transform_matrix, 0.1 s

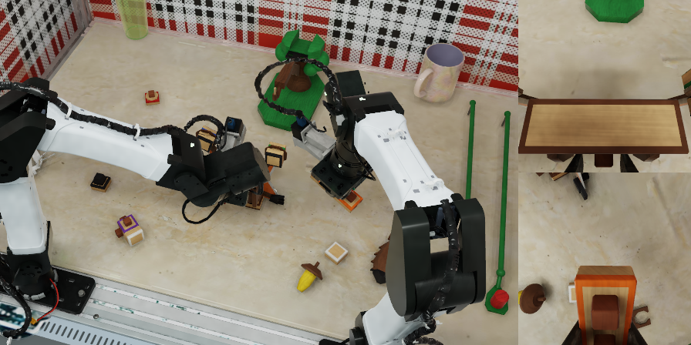R 251 -179 154, 23 12 -97, 86 -49 14, 31. L 257 15 103, 72 -1 -70, -1 -100 1, 30. Camera -397 -216 952, 62 17 -77, 27 -96 0
right matrix: 0.457 0.859 0.230 0.251 0.863 -0.491 0.121 -0.179 0.217 0.143 -0.966 0.154; gripper: 0.031
left matrix: 0.699 -0.006 0.715 0.257 0.000 -1.000 -0.009 0.015 0.715 0.006 -0.699 0.103; gripper: 0.030

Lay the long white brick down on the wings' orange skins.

right matrix: 0.457 0.859 0.230 0.250 0.863 -0.491 0.121 -0.180 0.217 0.143 -0.966 0.154; gripper: 0.000
left matrix: 0.708 -0.021 0.706 0.256 -0.012 -1.000 -0.018 0.013 0.706 0.004 -0.708 0.100
